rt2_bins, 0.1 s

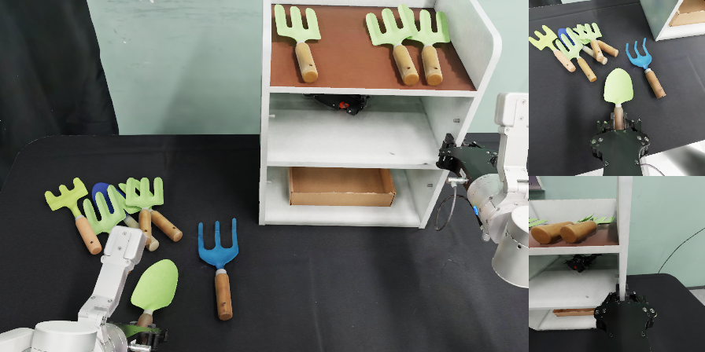R 553 -149 216, 98 -5 -21, -5 -100 0, 11. L 330 353 37, 56 -11 -82, -18 -98 1, 21. Camera 0 197 719, 69 -5 -72, -4 -100 3

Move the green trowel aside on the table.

0 128 128 128 128 128 128 255 128 128 125 128 128 128 255
